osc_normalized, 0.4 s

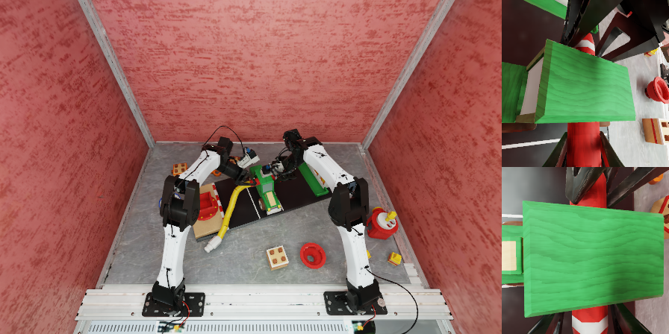R 456 -57 107, 7 48 -88, 91 32 25, 44. L 426 38 113, -10 -79 -60, -81 -28 51, 28. Camera -119 58 886, 63 -1 -78, -1 -100 1

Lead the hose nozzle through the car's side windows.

[0.005, -0.001, -0.019, 0.000, 0.000, 0.000, 0.05, 0.000, 0.000, 0.000, 0.000, 0.000, 0.000, 1.00]
